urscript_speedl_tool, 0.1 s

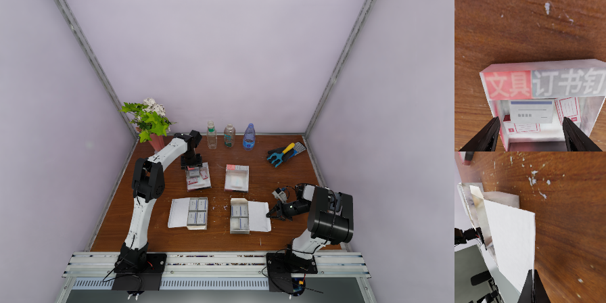R 194 838 307, -76 64 -1, 64 76 -2, 1. L -188 829 566, 0 100 7, 99 -1 15, 63. Camera 889, 0 77 64, 100 0 0

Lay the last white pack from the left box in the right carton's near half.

speedl(in_tool([0.000, 0.000, 0.000, 0.00, 0.00, 0.00]), a=5) # right
rq_move(255) # right
speedl(in_tool([-0.002, -0.002, 0.078, 0.03, -0.11, -0.01]), a=5) # left
rq_move(74) # left
